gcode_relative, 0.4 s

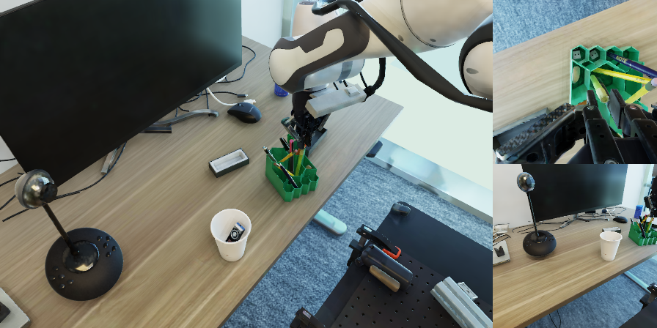R 586 -167 144, -11 9 -99, 30 95 6, 20. Camera 232 436 842, 44 -49 -75, -74 -67 0

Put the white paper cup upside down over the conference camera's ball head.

G91 G1 X0.8 Y1.3 Z22.2 A-1.7 B-1.3 C3.6 S20.3
